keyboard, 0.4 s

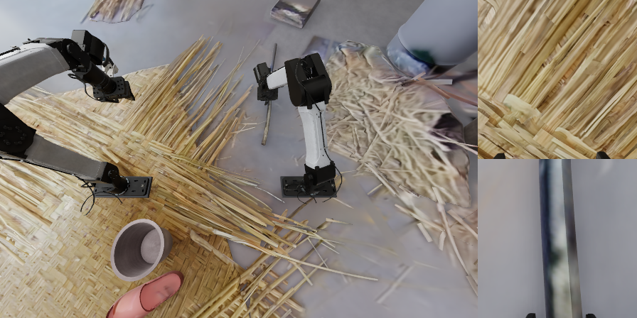R 166 719 644, 27 82 51, 96 -23 -14, 32. L -455 525 455, -6 97 24, 98 1 20, 59. Camera 746, 0 93 36, 100 0 0

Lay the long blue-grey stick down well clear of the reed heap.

R> w1 x32
